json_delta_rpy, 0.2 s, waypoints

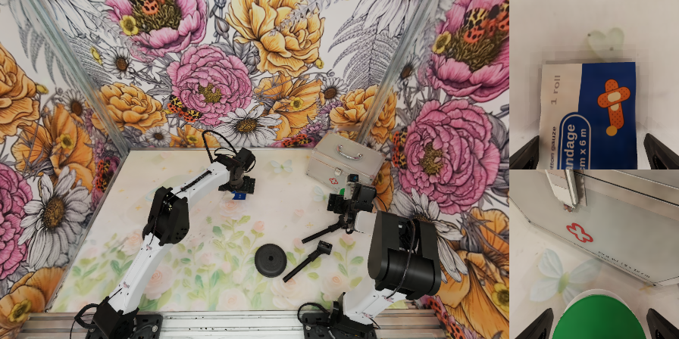R 403 -414 59, 73 -12 -67, -17 -99 -1, 90. L 485 2 27, 33 -2 -94, -13 -99 -2, 96. Camera -68 -61 797, 65 -1 -76, -1 -100 0

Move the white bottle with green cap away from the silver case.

{"right": {"position": {"x": 3.1, "y": 0.8, "z": 1.2}, "rotation": {"roll": -0.1, "pitch": -0.7, "yaw": -0.6}, "grip": 0.93}, "left": {"position": {"x": 1.1, "y": 3.2, "z": -10.3}, "rotation": {"roll": -0.6, "pitch": 0.7, "yaw": -0.7}}}
